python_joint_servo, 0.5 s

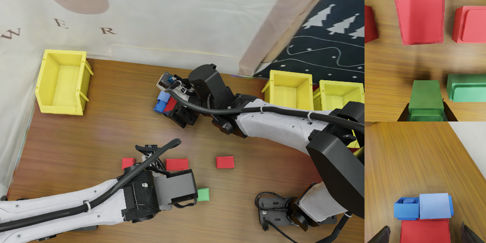R joints 41 104 49 8 -14 -15, 301 9 44, 34 63 -70, 88 -48 0, 78. L joints -79 90 53 -54 1 -78, 47 64 50, -1 -1 -100, -1 -100 1, 31. Camera 49 -2 728, 27 -2 -96, -2 -100 1
right.servo_j([0.716, 1.810, 0.851, 0.144, -0.245, -0.255])
right.gripper.move(0.078)
left.servo_j([-1.377, 1.566, 0.929, -0.937, 0.016, -1.360])
left.gripper.move(0.031)

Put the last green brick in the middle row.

right.servo_j([0.716, 1.871, 0.827, 0.211, -0.242, -0.258])
right.gripper.move(0.038)
left.servo_j([-1.382, 1.593, 0.887, -0.880, 0.005, -1.366])
left.gripper.move(0.044)
